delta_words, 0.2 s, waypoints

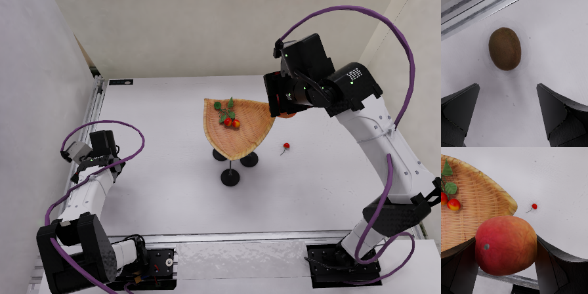R 148 548 441, -18 73 66, 96 -1 28, 62. L -403 796 341, -63 73 25, 41 5 91, 80. Camera 888, -2 87 50, 100 2 0

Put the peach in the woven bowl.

R left 52 up 2 near 28 tipnear 1 ccw 1 tipleft 1 close 41 L left 2 down 10 near 6 tipnear 3 open 1
